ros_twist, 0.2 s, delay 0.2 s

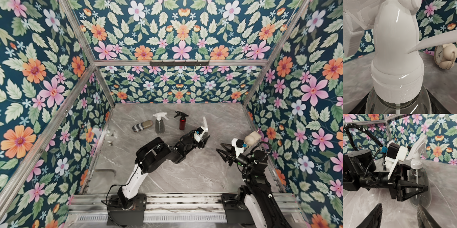R 230 -201 192, 65 75 -11, 73 -66 -16, 46. L 358 -144 131, 65 -76 -6, -76 -65 -1, 64. Camera -113 69 903, 64 0 -77, -1 -100 0

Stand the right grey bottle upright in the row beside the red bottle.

right_twist: {linear: {x: 0.017, y: -0.031, z: -0.001}, angular: {x: 0.04, y: 0.17, z: -0.22}}
right_gripper: {position: 0.052}
left_twist: {linear: {x: 0.099, y: -0.033, z: -0.009}, angular: {x: 0.00, y: 0.00, z: 0.16}}
left_gripper: {position: 0.053}
